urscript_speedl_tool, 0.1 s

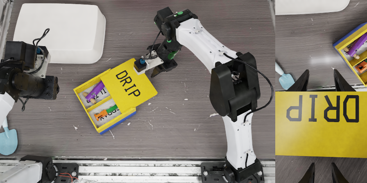R 37 784 351, -42 87 -26, -55 -2 84, 30. L -287 695 253, 3 96 26, 100 -1 -8, 48. Camera 851, -2 94 33, 100 2 0

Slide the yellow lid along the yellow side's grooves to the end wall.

speedl(in_tool([0.055, 0.014, 0.020, -0.09, 0.15, 0.06]), a=5) # right
rq_move(255) # right
speedl(in_tool([0.000, 0.000, 0.000, 0.00, 0.00, 0.00]), a=5) # left
rq_move(125) # left
